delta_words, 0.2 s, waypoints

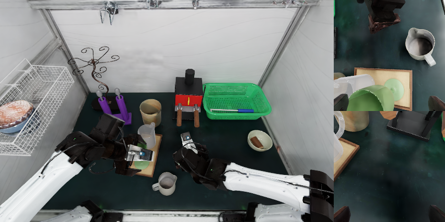R 83 660 330, -12 62 78, 96 -12 24, 93. L -104 572 264, 57 80 19, -16 34 -93, 94. Camera 792, -1 76 65, 100 1 0

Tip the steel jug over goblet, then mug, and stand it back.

R right 77 down 8 away 19 tipnear 10 cw 1 tipright 7 open 1 L right 43 down 26 near 23 cw 17 tipleft 2 open 1
